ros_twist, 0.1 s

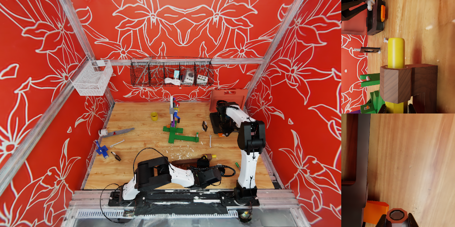R 374 -314 63, -15 -26 -95, -97 -15 19, 21. L 201 -136 57, 85 -29 -44, -47 -5 -88, 23. Camera -138 59 881, 65 1 -76, 0 -100 -1

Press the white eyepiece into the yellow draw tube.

right_twist: {linear: {x: -0.079, y: 0.048, z: 0.000}, angular: {x: -0.01, y: 0.02, z: 0.00}}
right_gripper: {position: 0.000}
left_twist: {linear: {x: 0.000, y: 0.000, z: 0.000}, angular: {x: 0.00, y: 0.00, z: 0.00}}
left_gripper: {position: 0.013}
